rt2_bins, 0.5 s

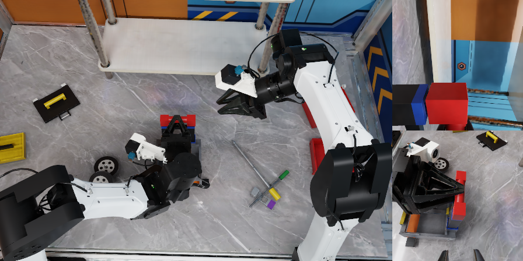R 354 -108 202, -7 81 -58, 100 8 0, 23. L 340 -2 144, 99 4 -13, 13 1 99, 16. Camera -43 -40 890, 43 -1 -90, 2 -100 2

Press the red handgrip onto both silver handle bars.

0 128 128 128 128 128 128 191 128 128 128 127 128 127 255
